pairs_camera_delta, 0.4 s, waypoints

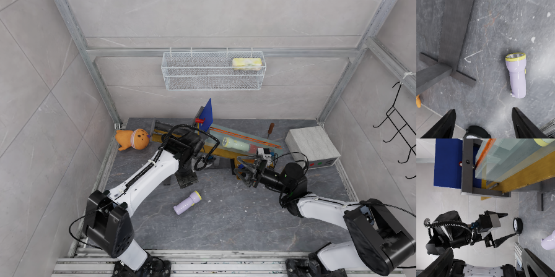R 109 96 771, -90 -36 25, -4 63 78, 80. L -91 141 821, -7 40 91, 41 84 -34, 68. Camera 896, 0 -63 -77

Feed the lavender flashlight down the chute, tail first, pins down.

R: grip=+1 | L: position x=+22 y=+45 z=+23 rotation rx=-7.9 ry=+0.8 rz=-11.5 grip=+1
